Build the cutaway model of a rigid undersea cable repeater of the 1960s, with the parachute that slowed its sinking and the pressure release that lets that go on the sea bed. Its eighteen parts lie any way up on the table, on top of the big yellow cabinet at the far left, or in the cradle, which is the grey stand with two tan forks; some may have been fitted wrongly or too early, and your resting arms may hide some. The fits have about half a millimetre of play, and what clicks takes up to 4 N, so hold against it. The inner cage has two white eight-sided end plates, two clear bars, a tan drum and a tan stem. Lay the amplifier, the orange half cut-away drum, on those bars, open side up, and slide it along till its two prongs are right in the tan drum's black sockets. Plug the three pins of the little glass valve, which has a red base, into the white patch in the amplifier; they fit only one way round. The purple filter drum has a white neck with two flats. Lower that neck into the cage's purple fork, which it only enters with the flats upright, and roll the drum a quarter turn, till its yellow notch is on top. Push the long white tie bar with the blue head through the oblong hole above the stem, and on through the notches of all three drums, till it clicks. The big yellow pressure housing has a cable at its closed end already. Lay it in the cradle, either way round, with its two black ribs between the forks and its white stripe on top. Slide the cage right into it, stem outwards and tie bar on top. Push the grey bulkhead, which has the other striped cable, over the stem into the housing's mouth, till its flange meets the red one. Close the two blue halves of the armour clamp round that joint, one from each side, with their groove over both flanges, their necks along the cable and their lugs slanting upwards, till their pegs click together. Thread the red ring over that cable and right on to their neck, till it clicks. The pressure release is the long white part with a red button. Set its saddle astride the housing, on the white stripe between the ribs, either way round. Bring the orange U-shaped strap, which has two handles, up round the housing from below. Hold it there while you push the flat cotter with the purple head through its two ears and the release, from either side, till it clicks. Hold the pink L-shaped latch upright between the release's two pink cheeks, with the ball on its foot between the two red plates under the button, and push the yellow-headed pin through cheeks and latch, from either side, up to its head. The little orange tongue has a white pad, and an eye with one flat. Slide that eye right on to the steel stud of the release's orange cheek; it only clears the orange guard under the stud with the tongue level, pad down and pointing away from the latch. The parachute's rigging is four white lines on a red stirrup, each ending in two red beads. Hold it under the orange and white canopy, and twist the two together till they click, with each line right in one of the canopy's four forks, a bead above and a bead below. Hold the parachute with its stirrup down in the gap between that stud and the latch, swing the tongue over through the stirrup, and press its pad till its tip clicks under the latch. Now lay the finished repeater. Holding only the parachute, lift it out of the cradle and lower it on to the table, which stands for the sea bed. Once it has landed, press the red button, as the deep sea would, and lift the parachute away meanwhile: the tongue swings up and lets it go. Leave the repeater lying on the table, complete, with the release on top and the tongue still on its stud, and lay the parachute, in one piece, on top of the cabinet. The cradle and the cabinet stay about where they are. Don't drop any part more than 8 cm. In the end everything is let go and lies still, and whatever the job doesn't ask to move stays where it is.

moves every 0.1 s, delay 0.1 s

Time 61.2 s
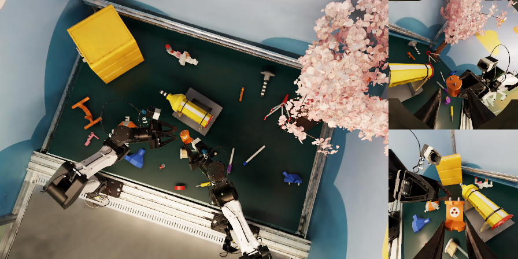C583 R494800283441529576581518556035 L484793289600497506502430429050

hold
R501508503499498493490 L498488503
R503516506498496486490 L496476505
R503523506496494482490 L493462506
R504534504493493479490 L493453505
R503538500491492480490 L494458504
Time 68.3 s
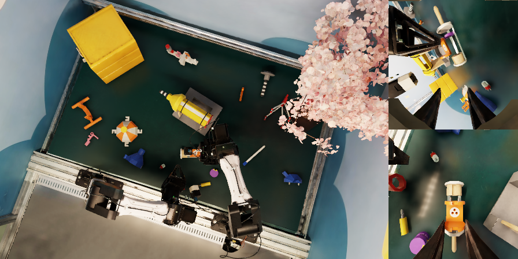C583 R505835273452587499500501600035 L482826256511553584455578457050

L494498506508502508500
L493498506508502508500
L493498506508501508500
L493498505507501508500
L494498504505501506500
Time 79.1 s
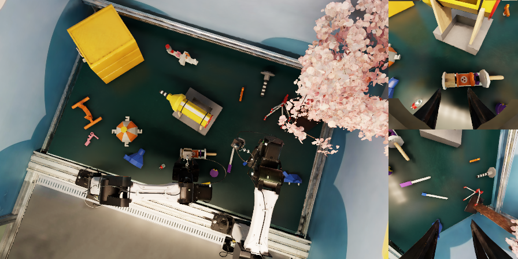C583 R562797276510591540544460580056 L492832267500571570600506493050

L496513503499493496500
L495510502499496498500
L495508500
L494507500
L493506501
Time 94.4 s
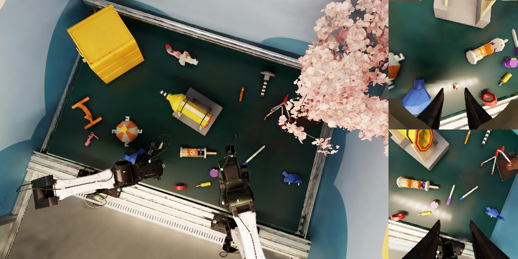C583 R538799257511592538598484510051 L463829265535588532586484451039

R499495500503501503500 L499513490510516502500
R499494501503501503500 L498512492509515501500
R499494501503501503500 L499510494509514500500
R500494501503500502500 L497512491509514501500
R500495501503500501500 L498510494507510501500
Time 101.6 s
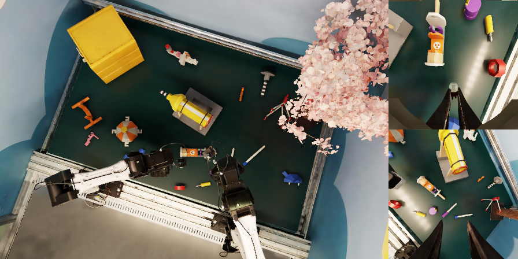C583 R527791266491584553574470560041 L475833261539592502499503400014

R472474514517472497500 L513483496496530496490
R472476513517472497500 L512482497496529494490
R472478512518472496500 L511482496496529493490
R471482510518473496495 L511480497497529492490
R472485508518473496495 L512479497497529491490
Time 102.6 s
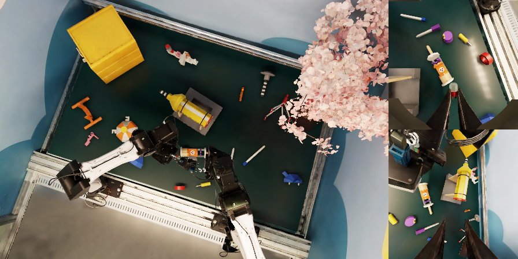C583 R513789273470570565524440576033 L484821268548584475442508419014

R472490505523475495500 L509474501497525483490
R473492503523475495495 L508474502498524482490
R473493502524476495495 L507473501498523481490
R474493501525476495500 L507472501499522480490
R474494499525476495500 L507471502499521479490
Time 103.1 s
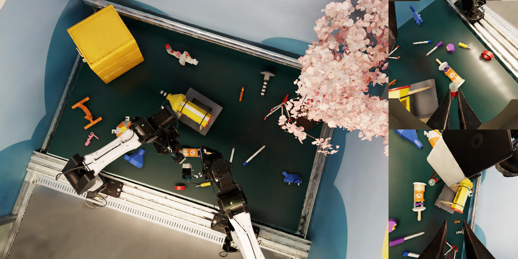C583 R507794274459562567497426567029 L487813274556575464427524436014

R475493497526477495500 L505478498498516485490
R476493496526477496500 L503485493497511490490
R476493494527477496500 L501490489495507495490
R477492493527478495500 L501492489494504497490
R479490492527479496500 L501493490494503498490
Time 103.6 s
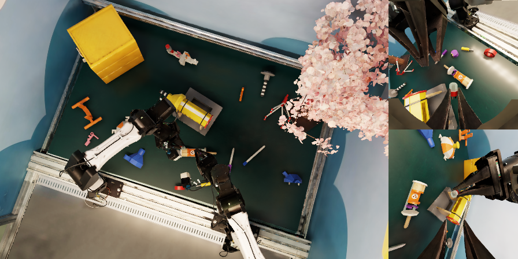C583 R502802272449553568475415547029 L488808277561568458423537448014

R480488492526481496500 L501494491495502498490
R483486492523484498500 L501495493496502499490
R485482495518488500500 L501496495497501499490
R486482495516489501500 L501497497
R487483494515490501500
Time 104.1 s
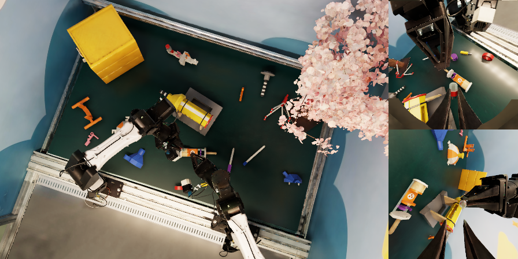C583 R499806269442544569463411526029 L489807275561565455423536448014

R487488492514489500500
R488489491514489500500
R488489491514489500500
R489487492512491501500
R490485494509493502500
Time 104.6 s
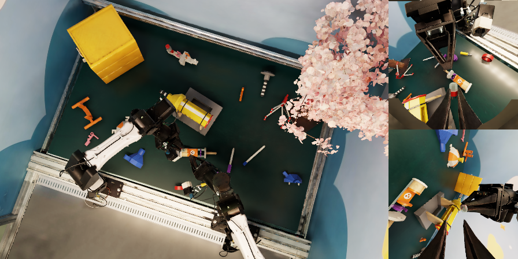C583 R497807267438539568457410513029 L489807275561564454423536448014

R490483496508494503500
R491484496506495503500
R491486496505495503500
R491487496505495503500
R493488497504496503500
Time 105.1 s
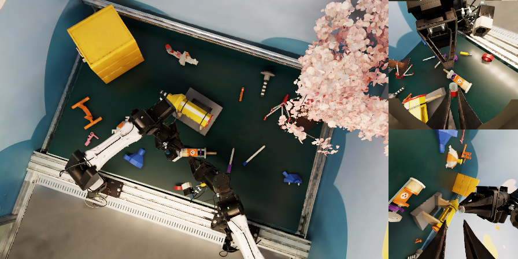C583 R496805267436536568457410507029 L489807275561564454423536448014

R496491498503498502500
R498495499
R499498500
hold
hold
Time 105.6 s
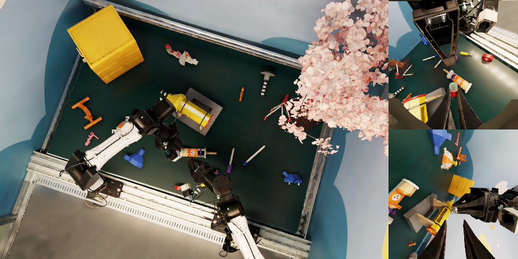C583 R494803266433532567459409503029 L489807275561564454423536447014

hold
R496502506499500499495
R492503512499499498495
R492502512
R492496514
R492491513503500500500
R492492513503501500500
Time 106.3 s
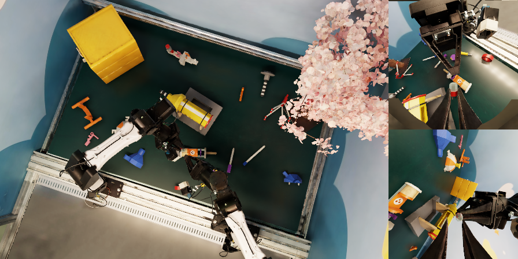C583 R492806268433536565457410506024 L489807275561564454423536447014

R493494513
R494494512503502500500
R496494512503502501500
R496493512503502501500
R496493512502502501500
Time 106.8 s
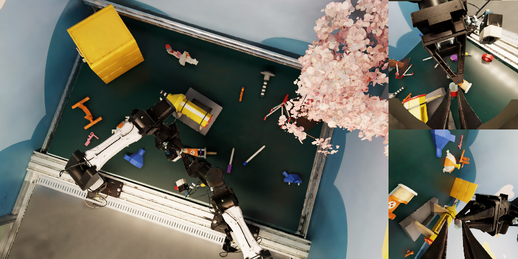C583 R489807270432536564457410505024 L489807275561564454423536447014

R496493511
R498493510
R500493508502503501500
R500493507
R500494506
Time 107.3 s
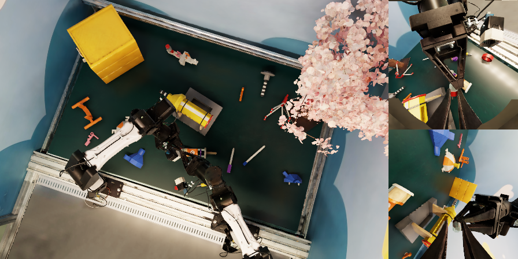C583 R488807272432535565457410504024 L489807275561565454423536447014

R501495506
R501496505
R501497504
R501498502
hold
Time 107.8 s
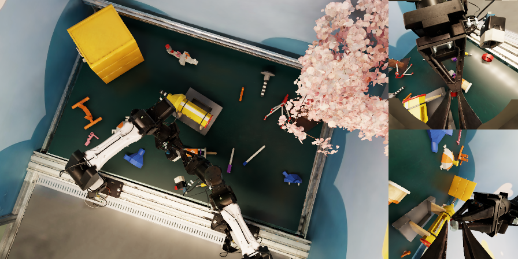C583 R488806273433534566457410503024 L489807275561565454423536447014

hold
hold
hold
R500500500500500499475
R500500500500499499475
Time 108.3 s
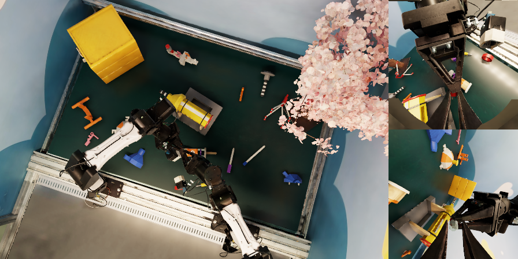C583 R488806273434534567457410504019 L489807275561565454423536447014

R499498500500499500486
R499498500500499500486
R499498500500499500486
hold
hold
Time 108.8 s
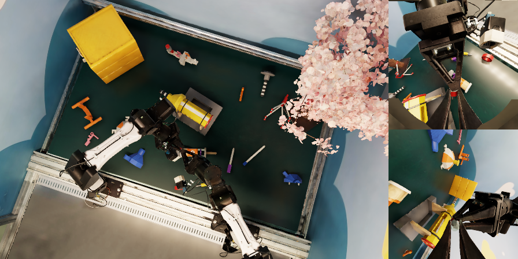C583 R488806273434535567457410505014 L489807275561565454423536447014

hold
R498499499
R498499499
R499499500
L500501500500500501516
L500501500500500500516
R498499499 L500501500500500500514
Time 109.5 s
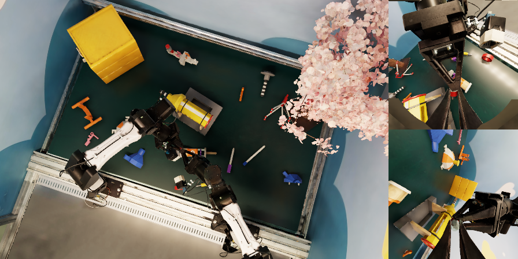C583 R488805273433535566457410504014 L489807275561565454423536447022

R501502500
R502504500
R503504500
R502504500
R502505500
R502504500
R502504500
R502504500
R502504499
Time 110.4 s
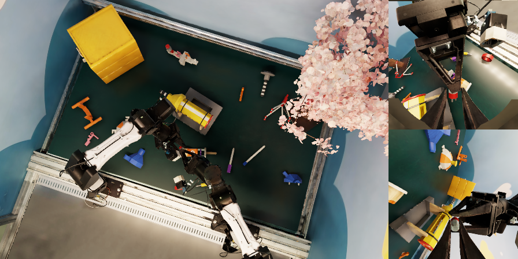C583 R487804273433534566458409503014 L488807275561565454423535447029

R502504499
R501504499
R501504498
R500504498
R500504498
R500502499
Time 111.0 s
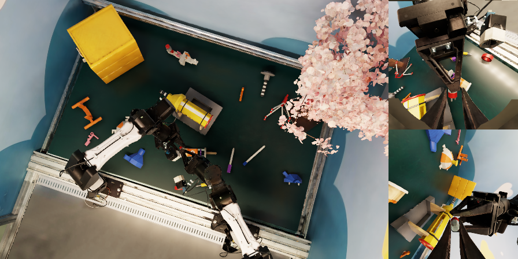C583 R488805273433534566457410503014 L488807275561565454423535447029

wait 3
L495494504
L490489508
L486483511
L483477514
L488481509
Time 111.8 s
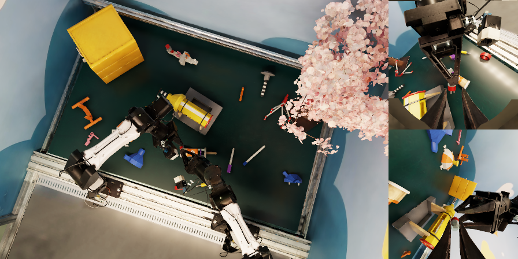C583 R488805273433535566457410504014 L486805277561565455423535447029

L493488502
L497493497
L499493498
L501493499
L501493499
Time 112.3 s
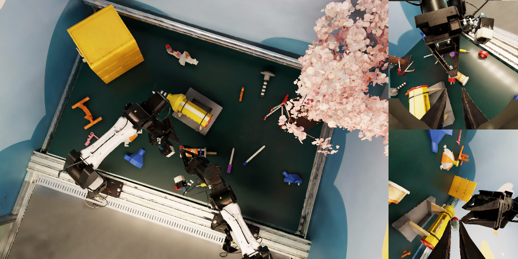C583 R488805273433535566457410504014 L483803279560566455423535447029

L502494500
L501497499
hold
hold
hold
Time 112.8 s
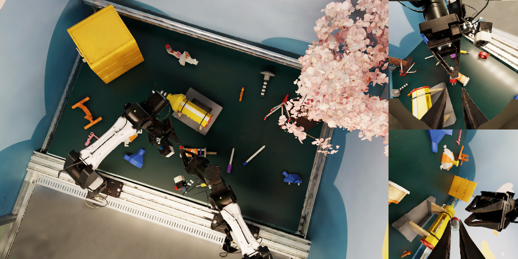C583 R488805273433535566457410504014 L483801279561565454423536448029

hold
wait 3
R501506504493502500490 L500500501
R501512509485505501490 L499499500
R500516511478507501490
R500514514476509502490
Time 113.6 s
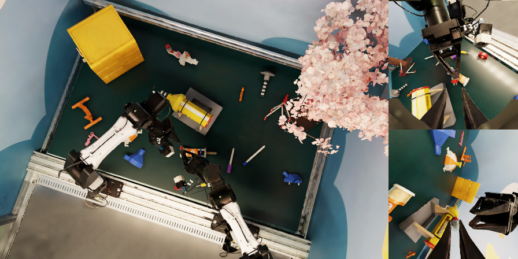C583 R487809274435540564456411512014 L483801278561564454423536448029

R502513512475510502490
R503516510474511502490
R504518507473511501490 L496487503503499498500
R505519505473512500490 L492476506505499496500
R506517504475512500490 L488463507507498495500
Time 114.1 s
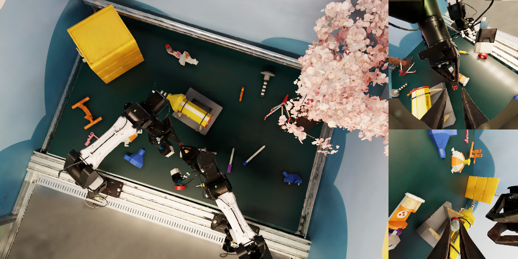C583 R487814278440557556460418541014 L483800279561564454423536447029

R506516502477512500490 L484453505509499493500
R506514501480510500490 L483454500509499494500
R506513501481510500490 L480454494508499496506
R506511501481510499490 L477457489507498499506
R506510501482510499490 L476460488507498500500
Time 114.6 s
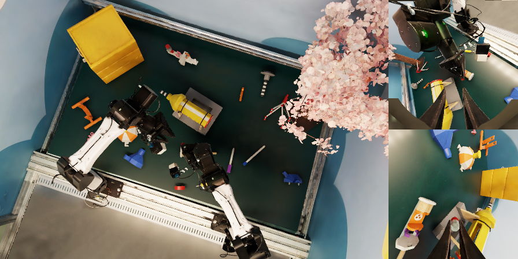C583 R488820279447571547465432564014 L479785282567564462427547449033

R506511500480512499490 L476475481505496509500
R508514498478513498490 L478491474503495517500
R509515497476514497490 L481509473500493524500
R510515496475515497490 L484519474499491527500
R510514493474516496490 L485524480501489528505
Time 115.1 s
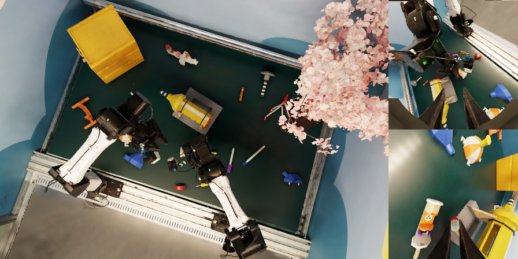C583 R490824279454581536473449582014 L473778275561572465424540449035

R511514491474516496490 L485527483502487528505
R511513489474517495490 L484529484504486528505
R513512488474517494490 L483531486505486529500
R513511486474517493490 L482531489508485528500
R514510485474517493490 L482530491510485527500
